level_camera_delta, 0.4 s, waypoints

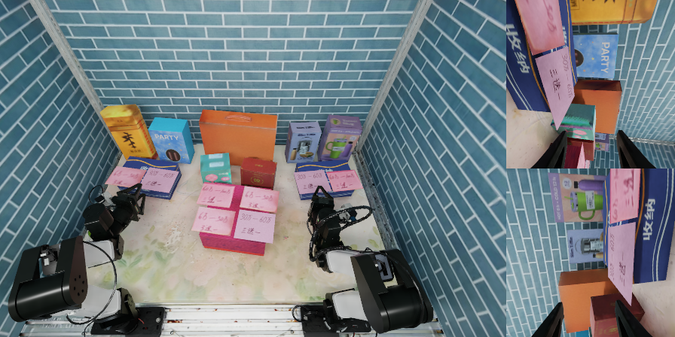R 237 716 481, 12 13 98, -1 99 -13, 49. L -387 717 488, 23 14 96, 2 -99 14, 50. Camera 874, 1 77 64, 100 -1 0

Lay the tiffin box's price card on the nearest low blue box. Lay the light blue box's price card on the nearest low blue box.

done
